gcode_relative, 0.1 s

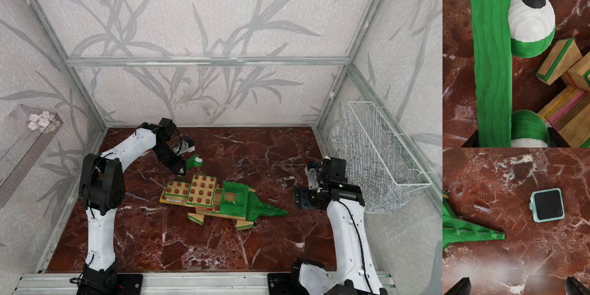R 230 -347 171, 42 -1 -91, -1 -100 0, 79. L 404 115 93, -2 -34 -94, -70 -66 26, 52. Camera -130 -57 876, 64 0 -77, 0 -100 -1

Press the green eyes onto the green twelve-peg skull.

T1 G91 G1 X0.0 Y0.0 Z0.0 A0.0 B0.0 C0.0 S78.4
T2 G91 G1 X-5.7 Y9.6 Z7.5 A-0.1 B-0.5 C3.8 S10.3
